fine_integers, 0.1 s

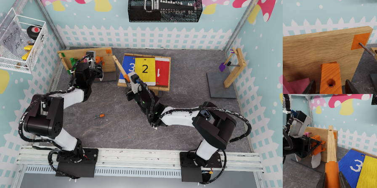R 318 61 235, 83 56 -1, 56 -83 0, 19. L 463 245 176, 96 -11 -27, -11 -99 0, 41. Camera -139 -19 922, 48 2 -87, 4 -100 0
31756,6108,23496,-18968,-5800,-18707,1860,46308,24458,17603,24455,-1330,18542,4120

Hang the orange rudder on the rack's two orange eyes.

31977,6733,23645,-18755,-6132,-19134,0,45423,24554,18225,24444,-1397,18642,4228
